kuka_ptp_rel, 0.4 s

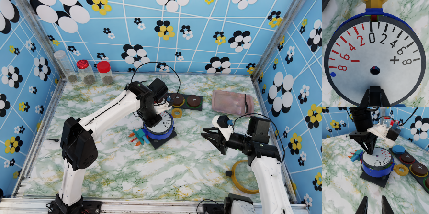R joints -10 57 41 -34 -65 -48, 250 -198 213, 44 83 -33, 88 -47 0, 18. L joints -41 120 114 -73 2 12, 334 10 134, 10 -13 -99, -80 -60 0, 13. Camera -93 -31 884, 56 1 -83, 2 -100 1

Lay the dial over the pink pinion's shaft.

R: GRIP(18.0)
L: PTP_REL {A1 -0.07, A2 -0.17, A3 -1.82, A4 1.68, A5 -0.02, A6 -0.07}
L: GRIP(0.0)
